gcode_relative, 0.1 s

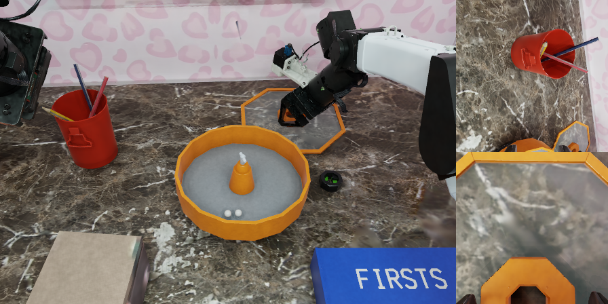R 591 -164 21, 39 36 -85, 67 -74 0, 77. L 342 233 265, 62 10 -78, 78 -24 58, 27. Camera -56 19 543, 71 -4 -70, -6 -100 0

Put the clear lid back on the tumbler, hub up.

T1 G91 G1 X0.0 Y0.0 Z0.0 A0.0 B0.0 C0.0 S78.3
T2 G91 G1 X0.0 Y0.0 Z0.0 A0.0 B0.0 C0.0 S28.3
